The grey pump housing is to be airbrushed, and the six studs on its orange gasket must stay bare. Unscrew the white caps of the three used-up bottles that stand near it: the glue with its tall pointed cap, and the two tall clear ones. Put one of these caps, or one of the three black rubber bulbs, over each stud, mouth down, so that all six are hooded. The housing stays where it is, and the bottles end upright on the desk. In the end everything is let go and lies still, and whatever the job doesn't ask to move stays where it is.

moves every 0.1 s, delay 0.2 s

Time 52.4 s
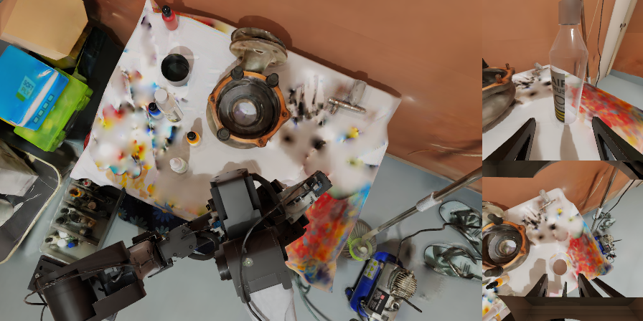C584 R519688256548581534558500418043 L505724251591515539540500408074

hold
hold
hold
R501506504 L509504501502500497500
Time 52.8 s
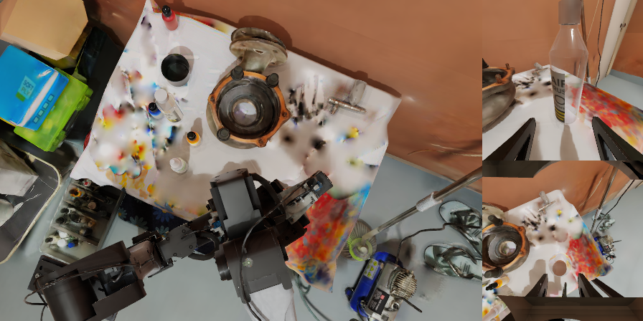C584 R519688256549580535558500418043 L505724251591515539540500408074

R501512509 L519506502503500494500
R501518508 L525509505502499495500
R501524505 L524506509502498496500
R501528500496499499500 L522499513502498497500
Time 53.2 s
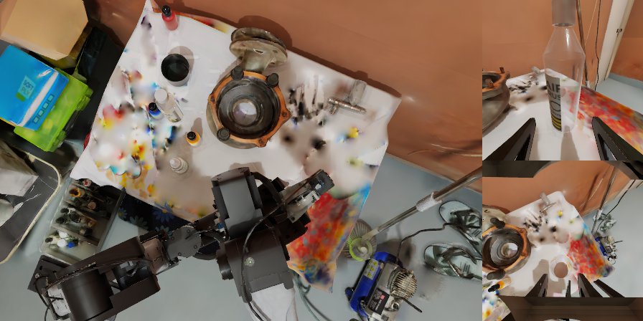C584 R520687258549579536557502418043 L510725251592510538538500408074

R501527498495498499500 L519499514501497499500
R501522497496498499500 L515500513
R500518497496498499500 L512502511
R500514497496498499500 L508502510
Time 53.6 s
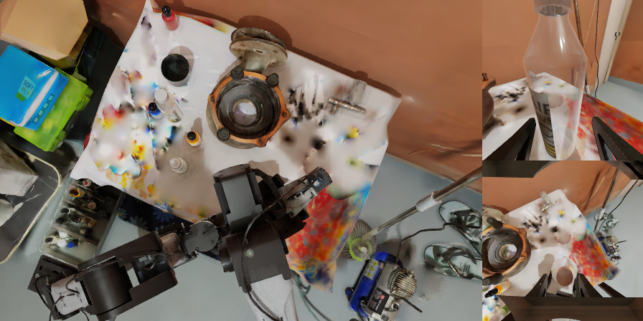C584 R520693259549579536557503418043 L518725254593506537537501407074

R500511497497498500500 L506503509
R499511497497498500500 L502503507
R500511497497498500500 L500504506
R500510497497498500500 L499504505
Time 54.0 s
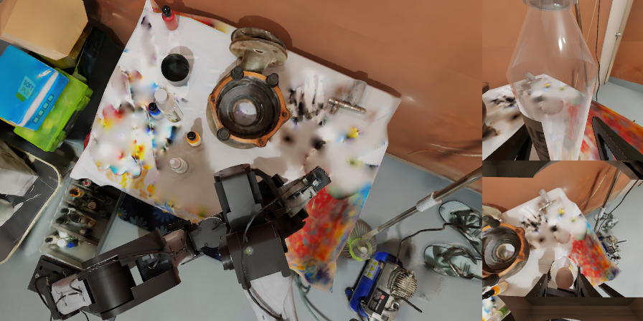C584 R520694259549579536557502418043 L522725255593505538538501407074

R500510497497498500500 L499504505
R499507498498499500495 L498503505500498501495
R498504499499499500495 L498504505500498501495
R498502499499499500490 L498503504500498501490
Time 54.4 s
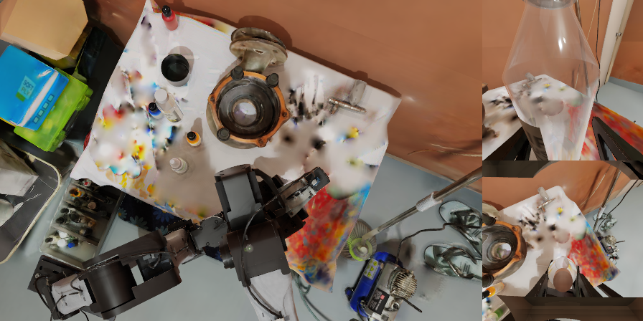C584 R520696259550580535557500418043 L523725256593505538538501407074

R498501499500500501490 L498502504500498501490
R498501500500500501490 L499500503500499500490
R498501500500500501490 L499499501500500500490
R499500500500500500490 L500499500500500500490
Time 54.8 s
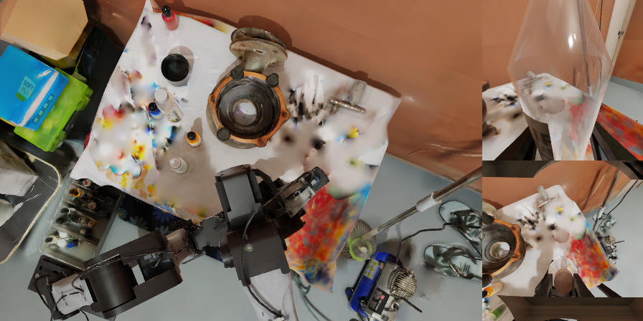C584 R520697258550580534558499418028 L522726256592506539539501408060

R499500500500500500490 L500499499500501500490
R499500500500500500495 L500499499500501500495
R499500500500500500495 L500499499500501500495
R499499500500492500495 L500499499500501500495
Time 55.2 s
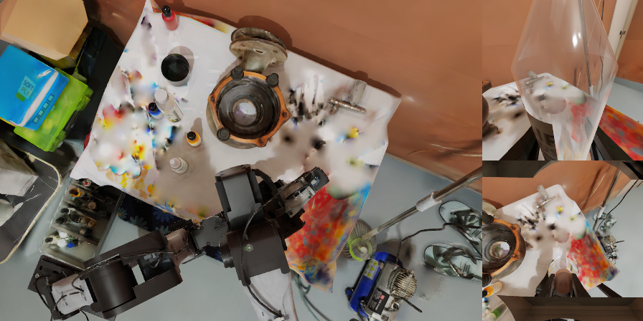C584 R520697258549580534558499418024 L522726257591507540540501408056

R499498500500484500505 L501499499500501500505
R499498499499477500500
R498498499498473500500
R498498499497472500500
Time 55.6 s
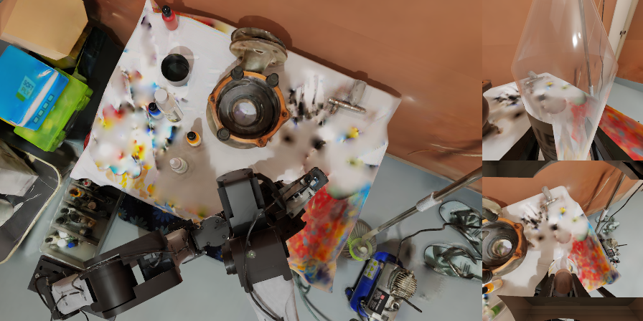C584 R520697259547579539564501423024 L522726257591507540540501408056

R498498499497471500500
R498498499497470500500
R497497499498470499500
R497497499498470499500
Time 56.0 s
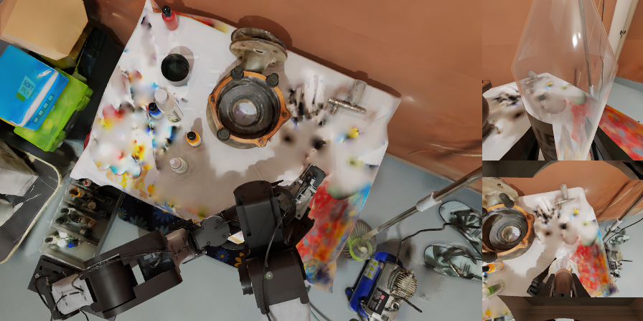C584 R519697259534580550581502442024 L522726257591507540540501408056

R498497499498470499500
R497497499499470499500
R497496499499470499500
R497496499500470499500
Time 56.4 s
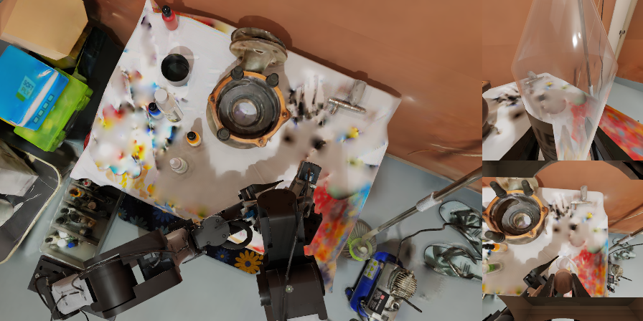C584 R518697259519581556594502466024 L522726257592507540540501408056

R497496499500469499500
R497495499501469499500
R497495499501470499500
R497495499502470499500
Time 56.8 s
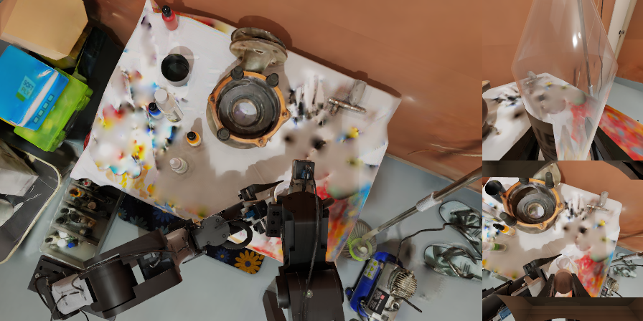C584 R517697258502581558600502493024 L522726257592507539539501408056

R497494499502470500500
R497494499502470500500
R497493501502470500500 L498500501
R497494503502470500500 L498499503
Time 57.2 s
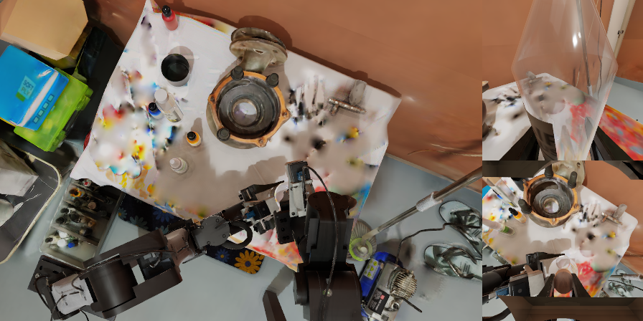C584 R517697257486581557598502521024 L523726256592507538538502408056

R497494503502470500500 L498499503
R497495503503470500500 L498499503
R497495503503470500500 L498499502
R497496503503470500500 L498499502
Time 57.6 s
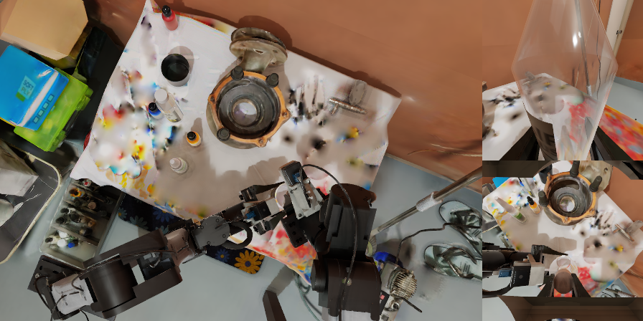C584 R517696256472582551590503544024 L523726256592507538538502407056

R498496503504470501500 L498500501
R498496504504470501500 L499500501
R498496504504470501500
R499493504505478501500 L498500501
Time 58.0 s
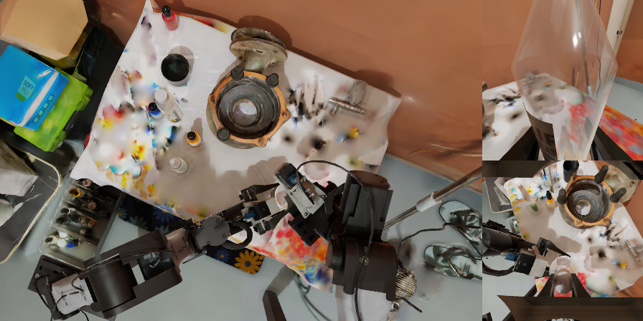C584 R516696255457582539572504569024 L523726256592507538538501407056

R499491504505486501500 L499500501
R500488504504493501500
R500486504503496502500
R500486504502498502500
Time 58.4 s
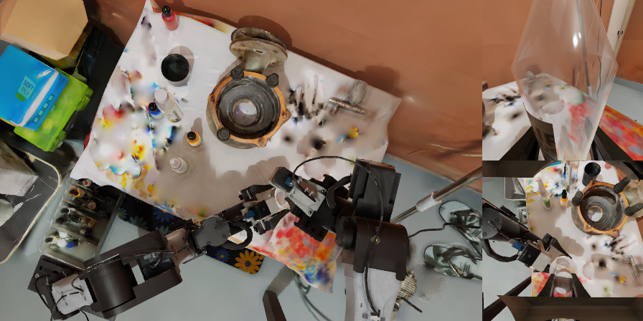C584 R516695254451581531556503582024 L523726256592507538538501408056

R500488504502499503500
R500491504502499503500
R500493503501499503500
R499494503501499503500
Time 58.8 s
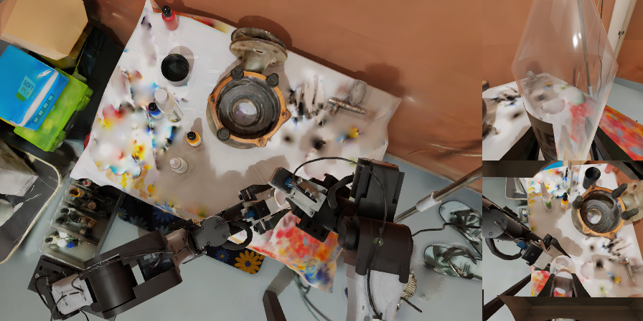C584 R516692254451581531555502584024 L522726256592507539539500408056

R499494504501499503500
R499494504501499503500
R500494504501500503500
R499496503
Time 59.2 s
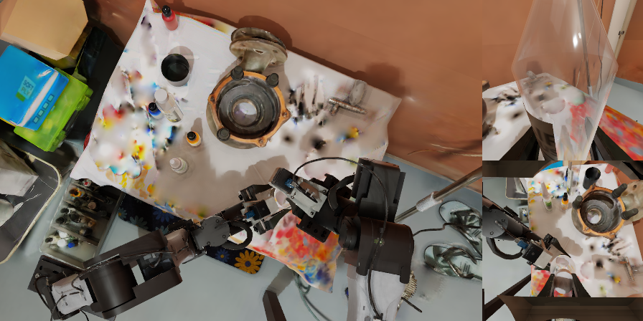C584 R516692254450581531555502584024 L522726256592507539539500408056

R499497501
hold
hold
hold
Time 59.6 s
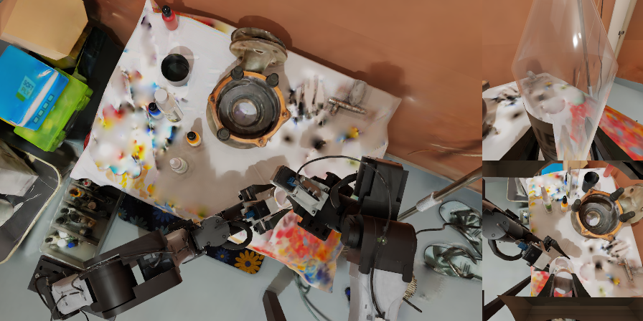C584 R516691255449580531555502584024 L522726256592507539539500408056

hold
hold
L500500500500500500519
L500500500500500500519
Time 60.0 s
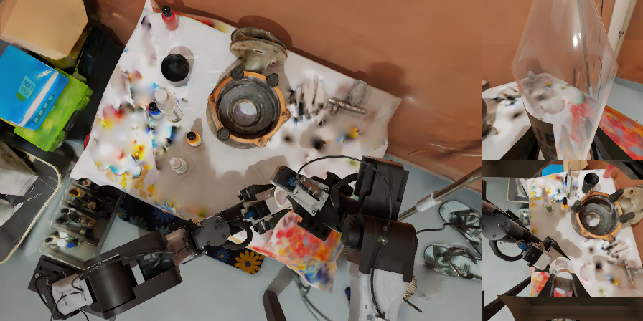C584 R516691255448580531554502584024 L522726256592507539539500408056

L500499500501500499511
L501498500
hold
hold
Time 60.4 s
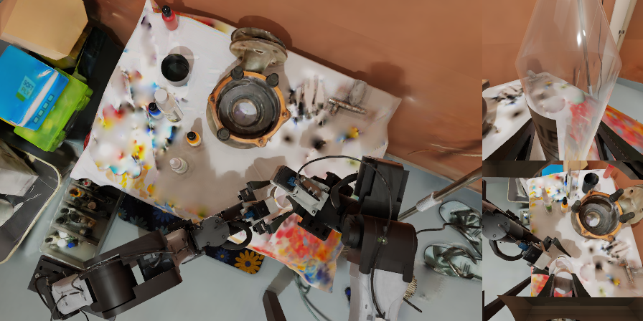C584 R516691255448580531554502584024 L522726256592507539539501408073

R501493504499503499500 L489502495499500502500
R501485508498507499500 L478503490499500503500
R503488523498513498500 L467501485499500507500
R503495534496519497500 L465492484501501508500
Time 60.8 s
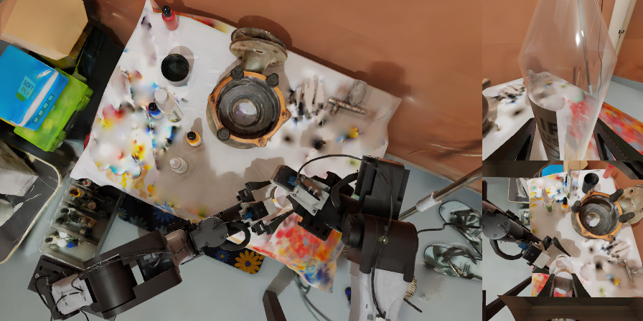C584 R516690255448580531555503584024 L521727256592507539539501408073

R503504526494516497500 L477488489502501505500
R500511529494518498500 L485487493505503508500
R500513534496520498500 L488490495507504514500
R499509527497516498500 L491487496507504510500
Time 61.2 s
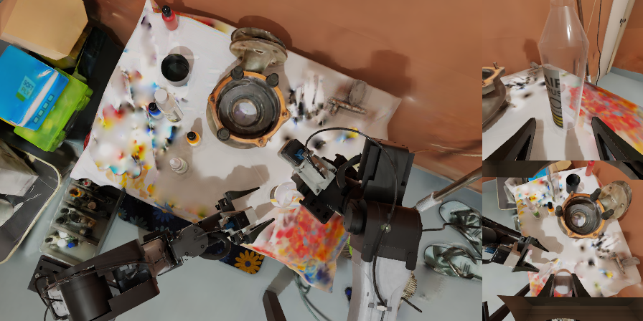C584 R518687265454581536567505574024 L509727251591518539538504408073

R499513526496518499500 L492479499509505509495
R500514532498521499500 L488487499509506515495
R499517538499524500500 L485484499510508517490
R498521538498526501500 L485477499511510515490
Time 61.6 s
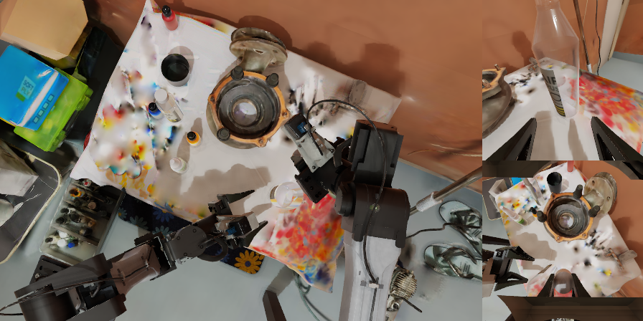C584 R519691275461582542579506561024 L505726249588531537533515407070

R498523536498527502500 L486477501511511516490
R498524535499527503500 L488476503511512515490
R496524530499526504500 L492470506511512514490
R495527524498524504500 L493468507511513513490
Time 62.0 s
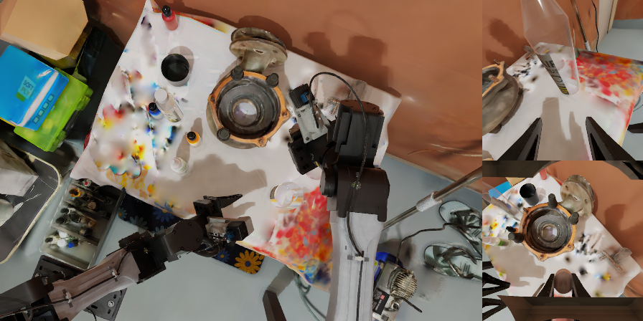C584 R520697289471581551591506541024 L497725249580551532520527406056

R494530514497520504500 L492468509510514513490
R493532507497517503500 L491470510509515513490
R494526501496512502500 L491470511507516513494
R495517498496508500500 L490470511506517513500
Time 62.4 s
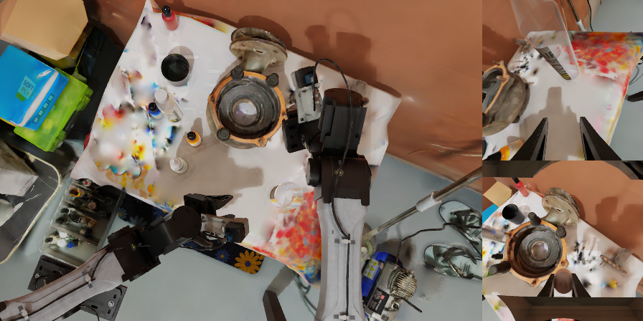C584 R519700298478577559597510524024 L491721250571565527505534406042

R496510499498504499500 L490470513505517512500
R496509499498503498500 L489470514504518511500
R495509499 L489473515502519511500
R495509499 L488478516499520511500
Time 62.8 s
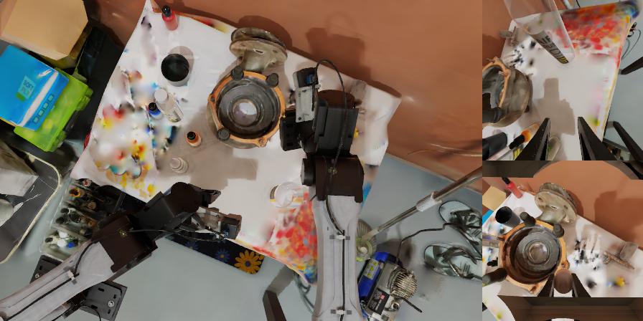C584 R519704299481578559598513515024 L483716253556581518482534408037

R496509499 L486484518496521511500
R498507499 L485486519494521510500
R500504499 L485485520492522507500
L485485521491523505500
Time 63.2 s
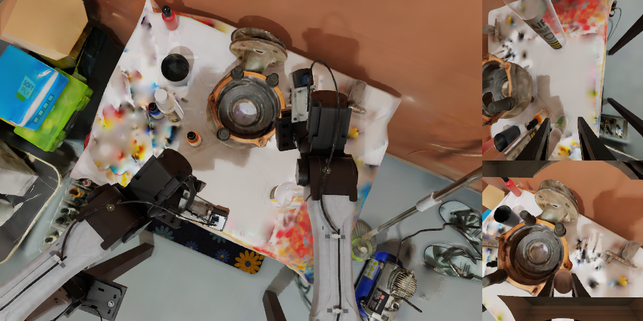C584 R518706298482579559598512514024 L474709258543590505462524411037

L486488523489522501500
L489492522490520498500
L493495519491517496500
L496497515492514495500
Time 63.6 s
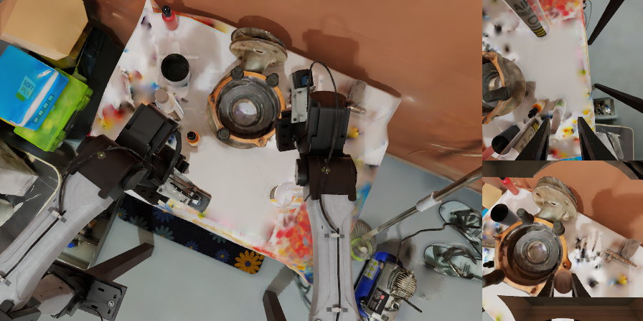C584 R518707298483580558599511513024 L465705264532594486444506417037

L498499513493512494500
L499502512493509494500
L500503510493507494500
L501502509494506495500
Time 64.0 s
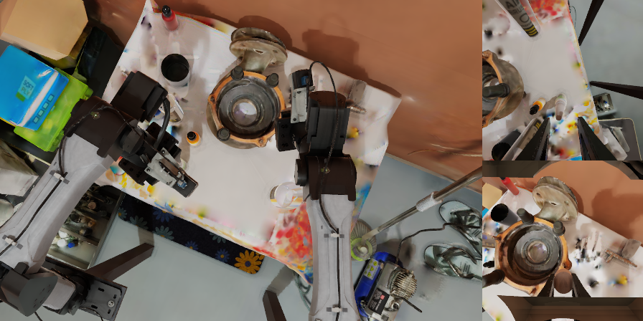C584 R518707298483580558599511513024 L462704269529592474434500425037

L502504507494506495500
L504506507494505495500
L504508506493505495500
L504506505494503495500
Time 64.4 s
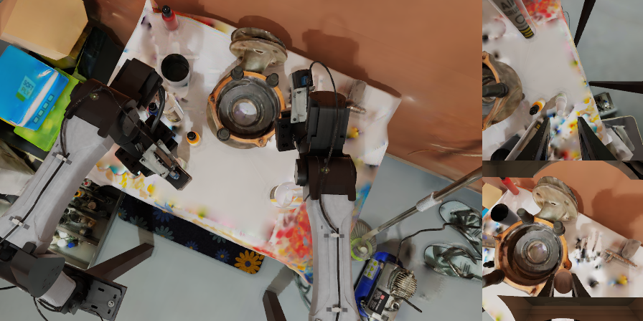C584 R518707298483580558599511513024 L460705271529590468429498429037

L505504504496502496500
L505501502497501496500
L505501502497500497500
L505501501496499497500
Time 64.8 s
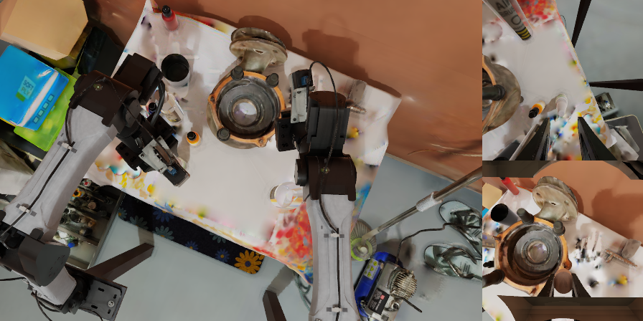C584 R518707298483580558599511513024 L460707272529589464427497432037

L505501501496499498500
L504501501497499498500
L502501501
hold
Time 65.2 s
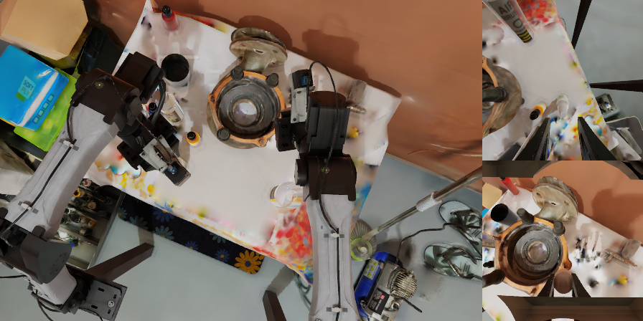C584 R518707298483580558599511513024 L461707272531587462426497433037

hold
hold
hold
hold
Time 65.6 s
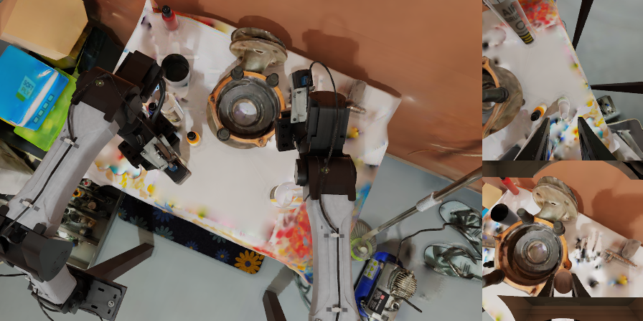C584 R518707298483580558599511513024 L461707272532587462426497432037

R499504504
R498509508
R498513508
R499514506
R500509504
R501507501
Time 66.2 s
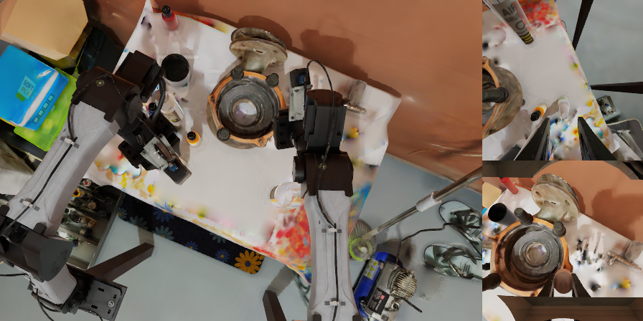C584 R517709299483579558598511513024 L461707272532587461427497432037

R501509500
R501509500
R501509500
R501510500
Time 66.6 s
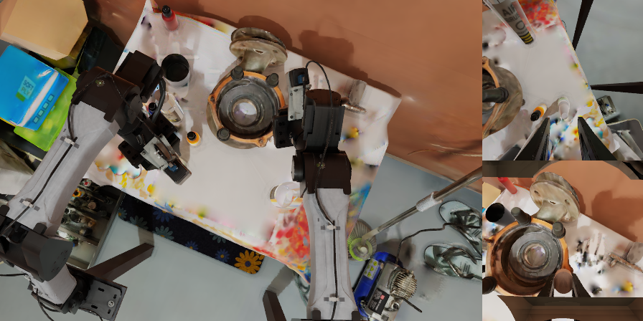C584 R517711300483579559598511514024 L461707272532587461427497432037

R501512499
R501512500
R501512500
R501512500
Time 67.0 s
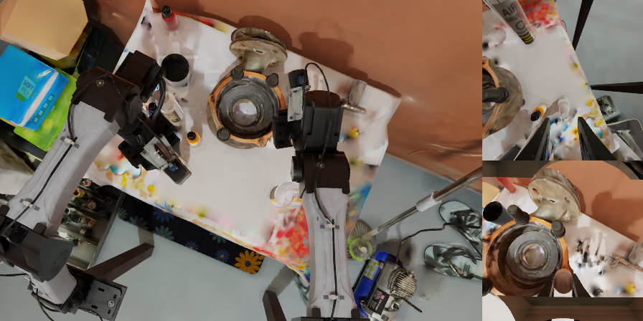C584 R517713300483579559598511514024 L461707272532587461427497432037

R501511499
R501511500
R501512501
R501511501
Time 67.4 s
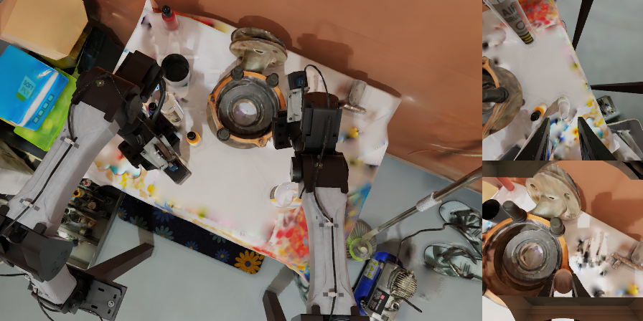C584 R517715300483579559598511514024 L461707272532587461427497432037

R501510500
R501507500
R501505500
R501505500
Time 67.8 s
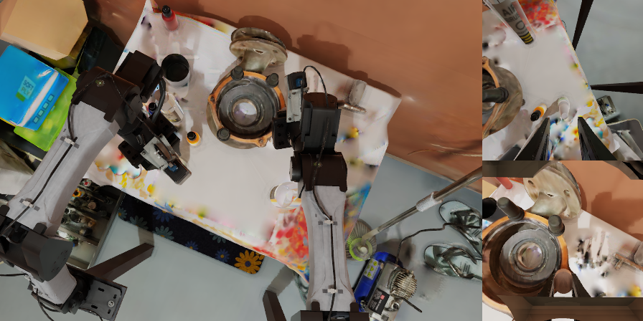C584 R517717301483579559598511514024 L461707272532587461427497432037

R501505500
R501505500
R501503500
hold
hold
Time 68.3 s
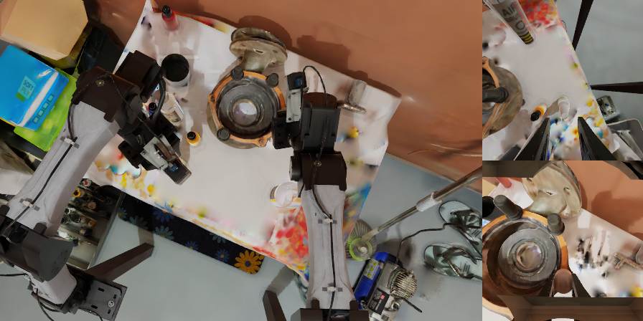C584 R517718301483579558598511513024 L461707272532587461426497432037

hold
hold
R500499500500500500516
R501499500500500501516
R501499500500500500509
